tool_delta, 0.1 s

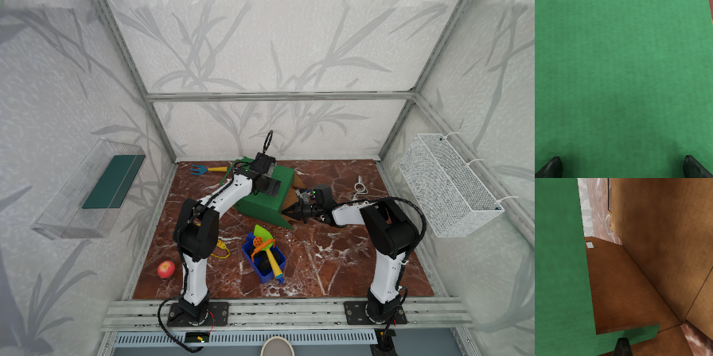R 68 805 493, -92 37 16, 36 93 -7, 0. L -4 743 588, 24 81 53, 91 0 -42, 83. Camera 882, 0 76 65, 100 1 0

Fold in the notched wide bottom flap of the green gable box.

R502501510502501500500 L497501500499499500501
